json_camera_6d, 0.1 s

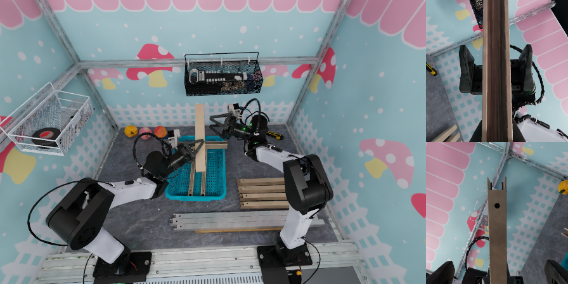R -2 -78 707, -96 -28 6, -3 30 95, 84. L -46 4 678, 79 -57 20, 3 -29 -96, 20. Camera 795, 1 -66 -76
{"right": {"position": [-0.002, -0.078, 0.707], "rotation": [0.289, -0.911, 0.294, -0.027, 0.299, 0.954], "gripper": 0.084}, "left": {"position": [-0.046, 0.004, 0.678], "rotation": [-0.607, -0.765, 0.215, 0.032, -0.294, -0.955], "gripper": 0.020}}

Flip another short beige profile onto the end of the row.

{"right": {"position": [-0.036, -0.081, 0.705], "rotation": [0.300, -0.909, 0.290, -0.021, 0.297, 0.955], "gripper": 0.085}, "left": {"position": [-0.047, 0.004, 0.681], "rotation": [-0.605, -0.766, 0.216, 0.036, -0.298, -0.954], "gripper": 0.000}}
